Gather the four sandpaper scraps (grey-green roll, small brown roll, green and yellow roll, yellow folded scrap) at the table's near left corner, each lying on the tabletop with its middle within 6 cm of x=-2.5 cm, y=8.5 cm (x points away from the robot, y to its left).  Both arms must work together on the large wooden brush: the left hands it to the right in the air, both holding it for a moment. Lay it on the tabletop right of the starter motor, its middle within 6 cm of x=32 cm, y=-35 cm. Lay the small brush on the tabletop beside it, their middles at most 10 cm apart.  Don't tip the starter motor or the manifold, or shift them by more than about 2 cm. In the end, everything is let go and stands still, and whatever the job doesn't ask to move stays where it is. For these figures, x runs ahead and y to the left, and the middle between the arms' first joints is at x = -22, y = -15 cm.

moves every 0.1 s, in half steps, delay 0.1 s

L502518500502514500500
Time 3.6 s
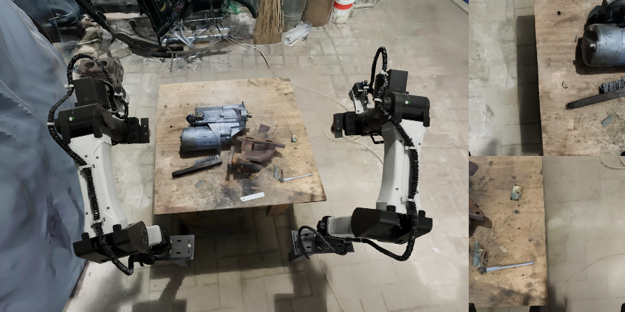C561 R590658356499590544600499505094 L427654349497587548600500506094

L502536498506526501500
L506552499510540500492
L509544504518550500492
L514536509527558499491
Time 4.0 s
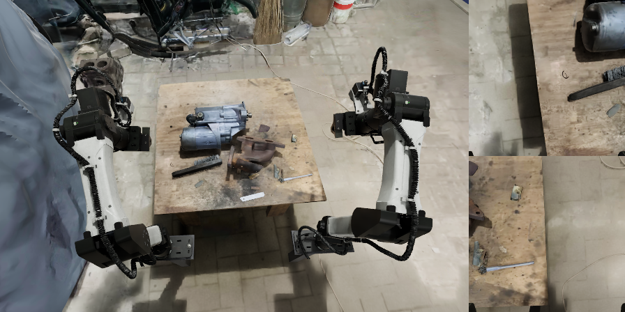C561 R590658356499590544600499505094 L427665346503590544600498495087

L516534513529562498495
L518536514529564498493
L519536516529564498495
L521536515529566496492
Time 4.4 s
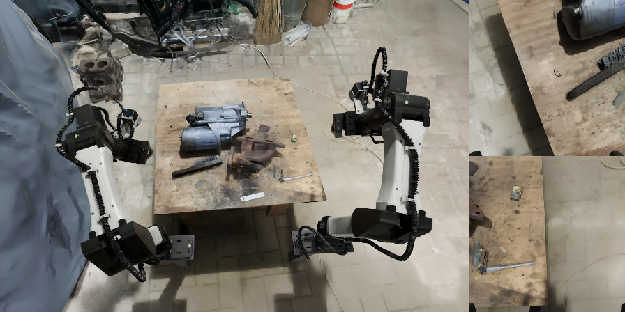C561 R590658356499590544600499505094 L427675346518587546596496471078

L522538513528566496495
L520542510526564493493
L520550510524564491495
L519552508522564490493
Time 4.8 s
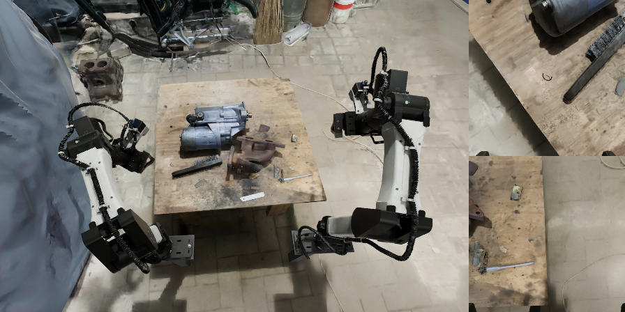C561 R590658356499590544600499505094 L429684346533583545584496446068

L519550506523562488495
L520548504523562488493
L520550500521560486495
L522552501519560486493
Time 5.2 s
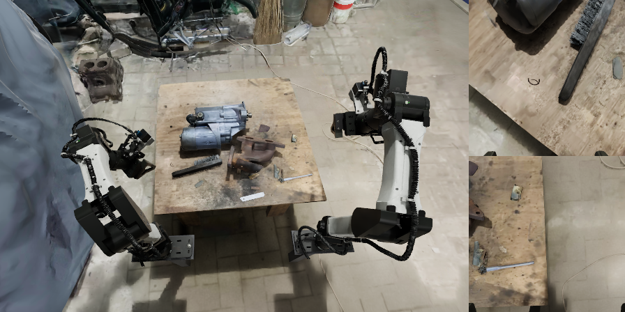C561 R590658356499590544600499505094 L429695346547580537565497424060

L523554497518560483495
L528552496516554483493
L530546494514546482495
L530534494512538484500
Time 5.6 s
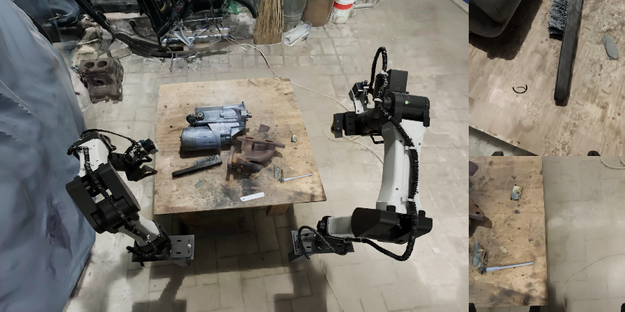C561 R590658356499590544600499505094 L430705347559576526543498410051

L528516496509526486500
L529510498507516487500
L535506499507510487500
L539508500503506486500
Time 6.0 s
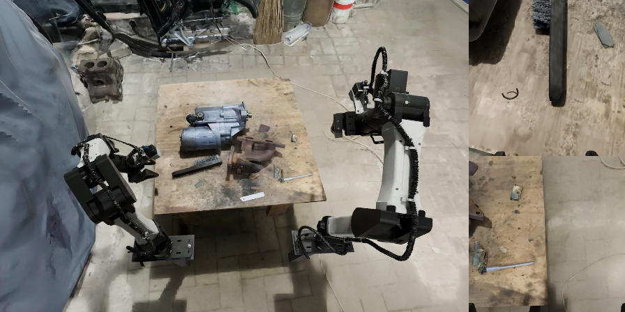C561 R590658356499590544600499505094 L431709347562575523534501406050

L535508501501504486500
L532504503501502486500
L530506502499500485500
L533506499497500485500
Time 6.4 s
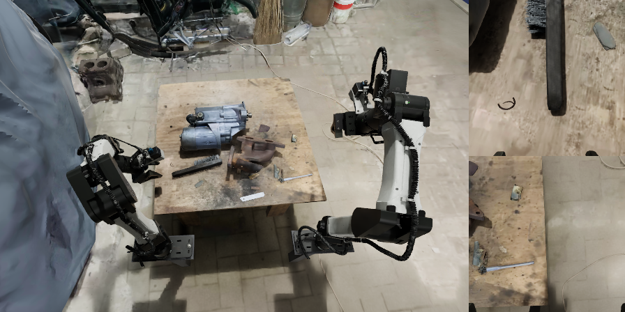C561 R590658356499590544600499505094 L434712347562575522531503405050

L531504498497498485500
L527500498497498485500
L523496497495498485500
L521492496495498485500
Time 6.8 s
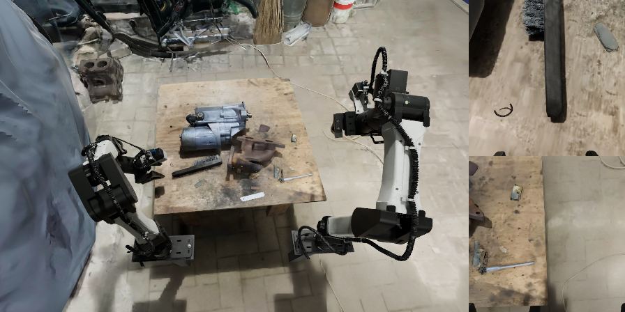C561 R590658356499590544600499505094 L435713348562575522530503405050

L521492496495498485500
L521492496495498485500
L521492496495498485500
L521492496495498485500
L521490496495498485500
L518492494497498487500
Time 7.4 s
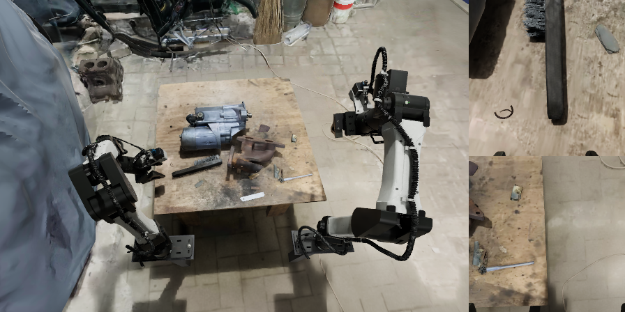C561 R590658356499590544600499505094 L436714348564574523531503405050

L514492493496498489500
L512492492496498491500
L510494490495498493500
L510496490495498493500
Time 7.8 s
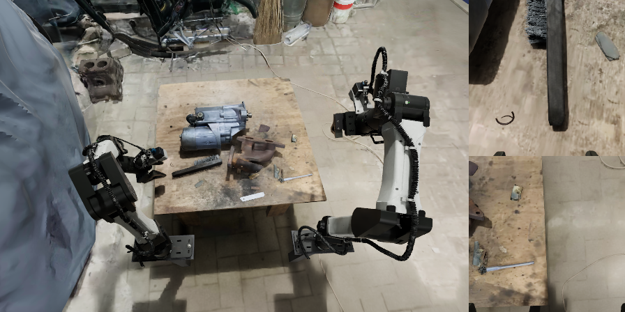C561 R590658356499590544600499505094 L436713348565572523531503405050

L508496489495500493500
L508496489495500493500
L508494489495500495500
L508494491495500495500
L508494491495500495500
L508494489495500495500
L508494491495500495500
L508494489495500495500
L508494489495500495500
L508494489495500495500
L508494489495500495500
L508494491495500495500
L524508495495500495500
L536522502495500495500
L546532506497498495500
L539536518
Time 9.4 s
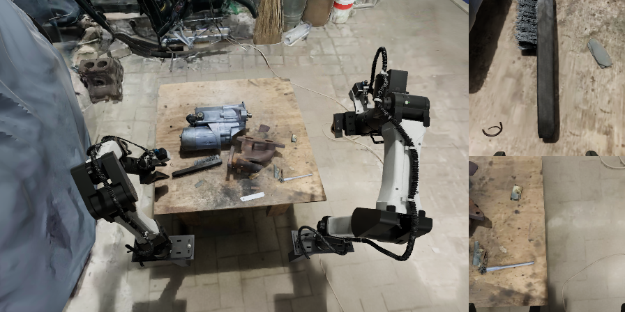C561 R590658356499590544600499505094 L442716347567571519529497404050

L533538525504496501500
L528534530506496501500
L523530527506496501500
L517528526506494499500
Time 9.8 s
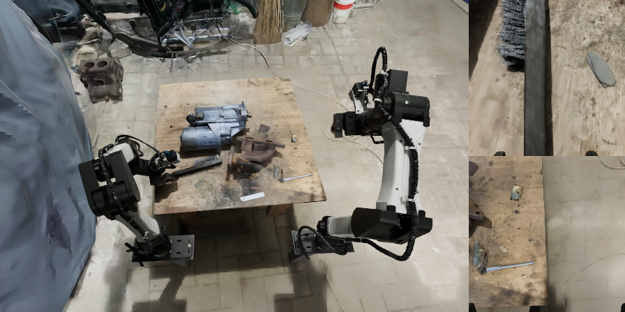C561 R590658356499590544600499505094 L448721348567572518529496404050

L514524523508494500500
L512520521508496500500
L508514520506496501500
L506512520506498501500
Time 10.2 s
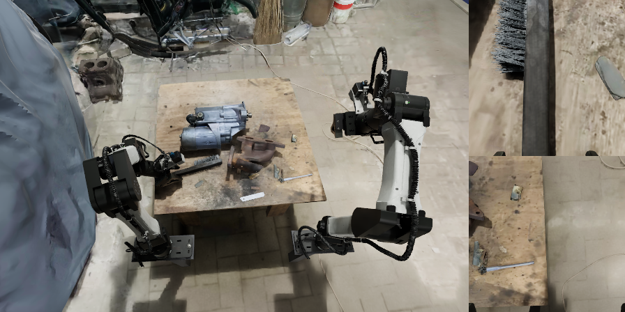C561 R590658356499590544600499505094 L450724349567572519531497405050

L508514518506498501500
L509516514
L508514512
L503514513
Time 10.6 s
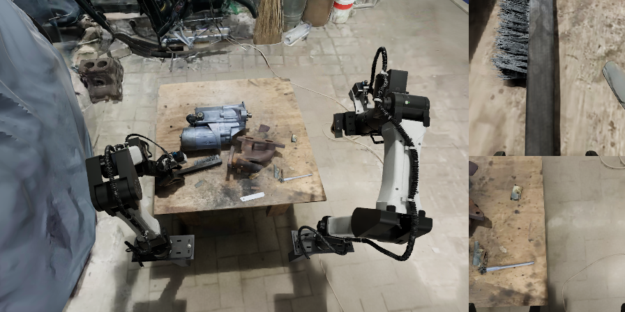C561 R590658356499590544600499505094 L452726350567572519531497405050

L501510513506498499460
L500506510506498499460
L500504510506500499469
L500502510504500501484
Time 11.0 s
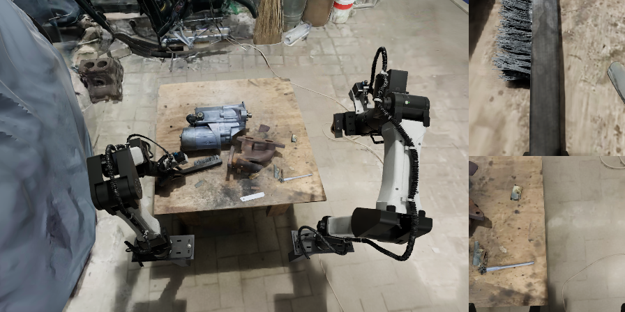C561 R590658356499590544600499505094 L452727351567572520531497405017

L498502510504500501484
L498502510504500501484
L498502510
L500502508
L500502508
L498502508
L498502510
L498502508
L498502508
L498502508
L500502508
L500502508
L498502508
L498502508
L498502508
L498502508
L498502508
L498502508
L500502508
R477506501502486500500 L499476506
R457510501506474501500 L499452506
R432516502510460502500 L500424508
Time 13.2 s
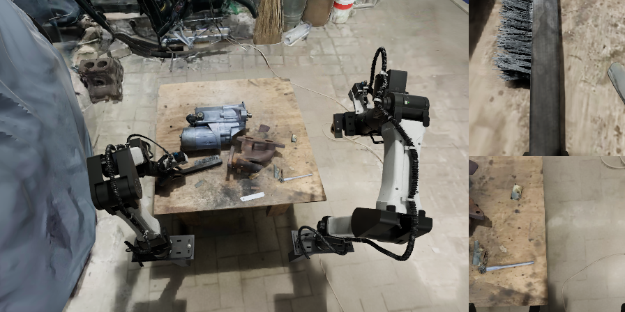C561 R589660356498591542600499508094 L452727351567572520532497405017

R420508504516452503500 L501398506
R414498502521448506500 L507384497
R413494504523448507500 L513384486498502498490
R411496506523446509495 L519388475495502497490
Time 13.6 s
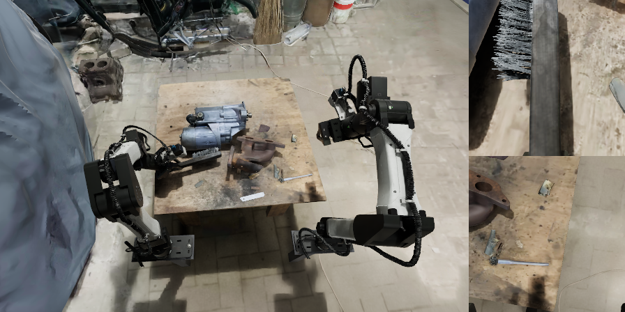C561 R577664356487590542595500531094 L452714354566571524531503405017

R411498506520446510495 L522390472493502496490
R411496506520446510500 L529388471493502496490
R409496505520444512500 L531388470493504496490
R407496503520444512500 L549406463493506496490
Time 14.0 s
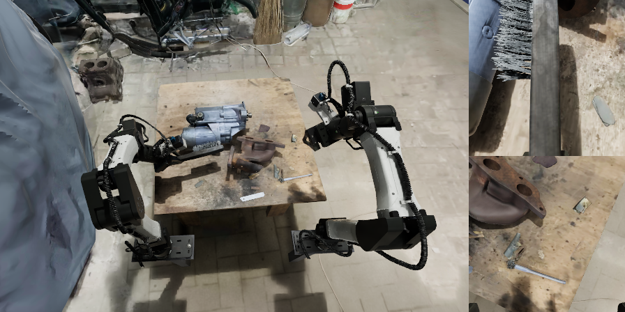C561 R565667357473587540584501554090 L455701354567571522528503404017

R407498503519444514500 L564426458492510498490
R407500503517444516500 L578442451492512498490
R407502503517444516500 L579450455494512499490
R405504505515444517495 L547458469
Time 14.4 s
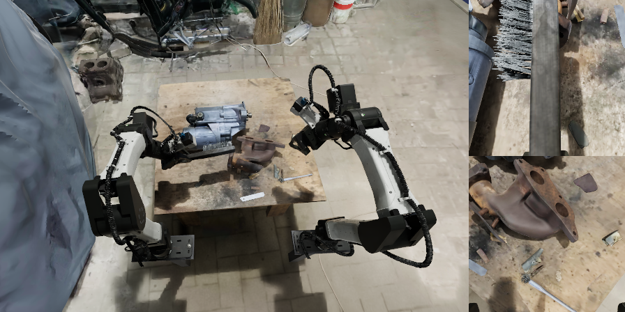C561 R553669357459583537567500574090 L467694349569571513519500402017

R405510505511444517495 L519466479
R405512505509444516500 L498472489
R403512502508442518500 L494474491
R404510498508442518500 L494474491
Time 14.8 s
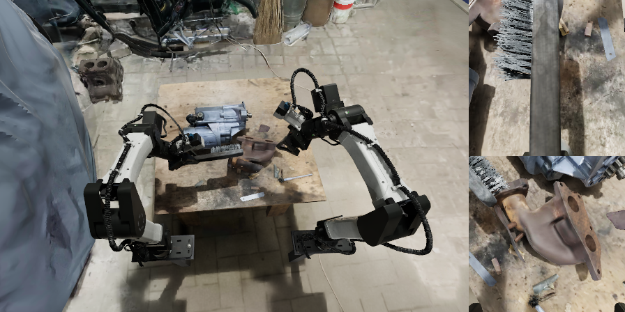C561 R540673358446580526546502589086 L471693348569571511517498402017

R405508496508442520500 L494474491
R405504496508442520500 L494474491
R404498498508442522500 L494474491
R429484499508458520500 L493476492
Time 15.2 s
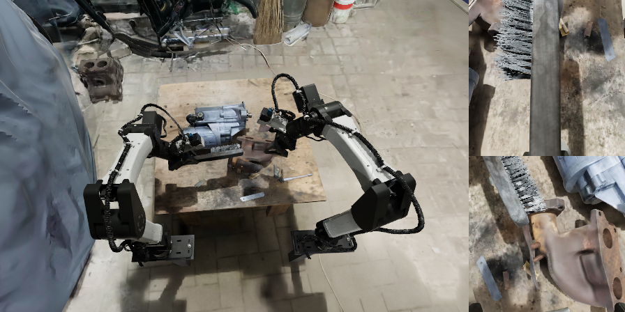C561 R527678358438578510521504598086 L471692347569571511518498402017

R435480499508460520495 L495482497
R440480495506464520495 L496492501
R436484495505462517500 L496498501
R451488490501470515500 L496498501
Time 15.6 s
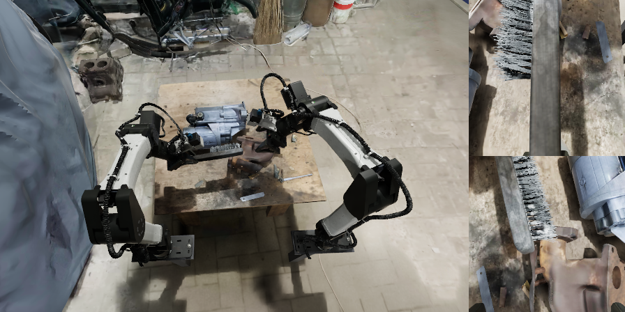C561 R519679359433574501504502600081 L471690346569571512518499402017

R458486487499474514500 L498498502
R464484486499478512500 L497498504
R464486486498478512500 L497498504
R465490482494478511500 L497498504
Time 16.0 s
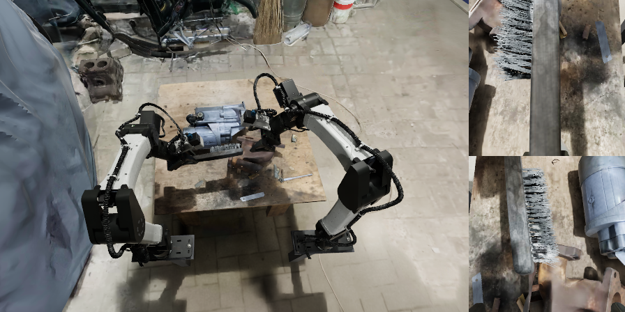C561 R515679360431572497495500600081 L471690346569571512519499402017

R469492483494480509500 L497498504
R469490481492480509500 L497498504
R472490480492482509500 L497498504
R475488481492484509500
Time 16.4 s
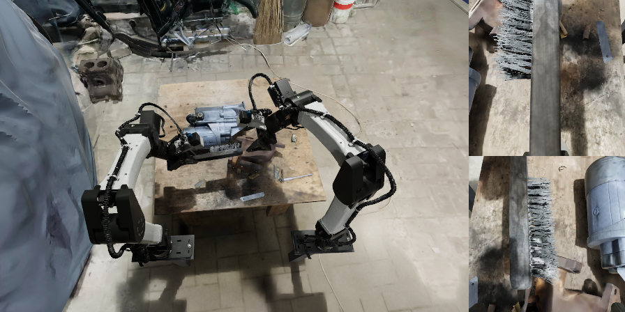C561 R511680360430571492488499599081 L470690347569571513519499402017

R482490480492488509500
R486488481492490507500
R488488481492492507500
R488488481491494506500
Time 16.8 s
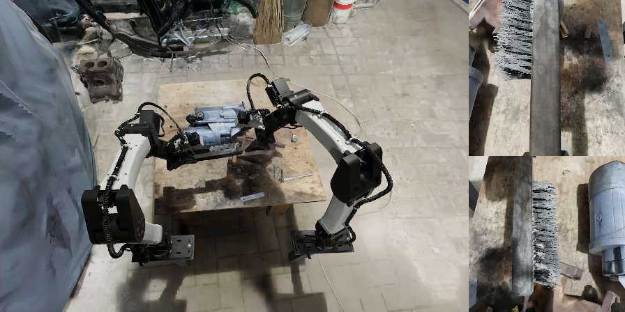C561 R510680360430570491486498599081 L470690347569571513519500402017

R488488481491494506500
R488488481491494506500
R488488481491494506500
R487488483491494506500
R487488483491494506500
R491490486493494505500
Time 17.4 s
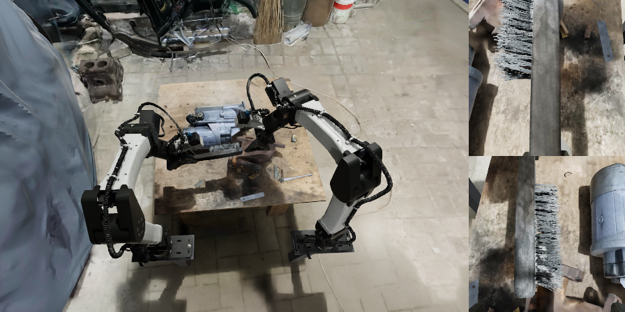C561 R510679359429570489485499599081 L470690347569571513519500402017

R493492486493496505500
R494492489495496503500
R494492489495496503500
R494494489495496503500
R494494489495496503500
R494492491495496503500
R494494489495496503500
R494494489495496503500
R494494491495498503500
R494492491495498503500
R494494491495498503500
R494492491495496503500
R494494491495496503500
R494494491495496503500
R494494491495498503500
R480506488495498503500
R469518483495498503500
R455532480493498503500
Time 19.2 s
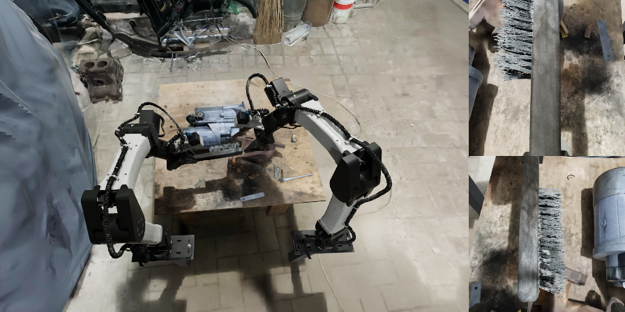C561 R508680358429569488483499598081 L470690347569571513519500402017

R452540484493500503500
R464530495
R467530501
R471530502
